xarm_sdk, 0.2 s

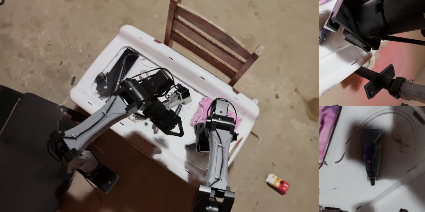R 319 -55 94, -13 14 -98, -77 -63 1, 55. L 269 31 272, 2 -71 -71, -22 -69 69, 59. Camera 66 -53 1228, 24 17 -96, 58 -82 0
right.set_servo_cartesian([319.4, -54.8, 93.8, 179.6, 11.0, -50.7])
right.set_gripper_position(507)
left.set_servo_cartesian([269.2, 30.7, 272.2, 135.9, -9.6, -8.0])
left.set_gripper_position(542)

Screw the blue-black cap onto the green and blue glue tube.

finish()
